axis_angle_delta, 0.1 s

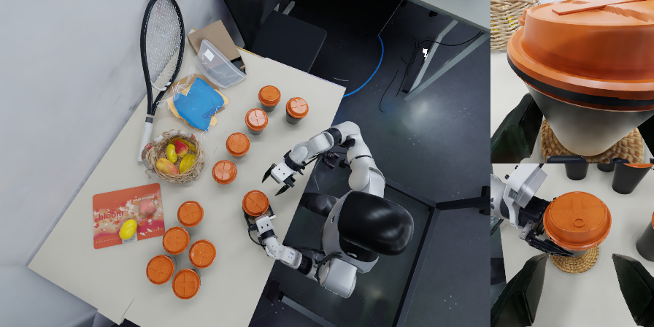R 251 -38 133, 29 76 -58, 92 -39 -5, 58. L 279 29 55, 72 -67 -18, -68 -73 0, 70. Camera 277 126 955, 11 -24 -96, -91 -41 0

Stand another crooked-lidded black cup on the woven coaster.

right position: 1.5 -1.9 -0.6; rotation: 0.31 -0.35 -0.88 10.1; gripper: 8.1
left position: 2.1 2.8 0.4; rotation: 0.01 -0.01 1.00 6.5; gripper: 5.9
